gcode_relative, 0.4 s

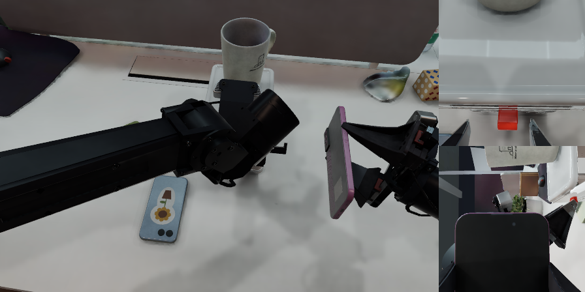R 352 -183 249, 48 88 0, -1 1 -100, 70. L 419 -24 144, 69 5 -72, 4 -100 -3, 40. Camera 74 -48 601, 58 8 -81, 14 -99 0

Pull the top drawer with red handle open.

T1 G91 G1 X0.0 Y0.0 Z0.0 A0.0 B0.0 C0.0 S50.1
T2 G91 G1 X6.1 Y0.8 Z-6.7 A0.1 B0.0 C0.2 S0.0
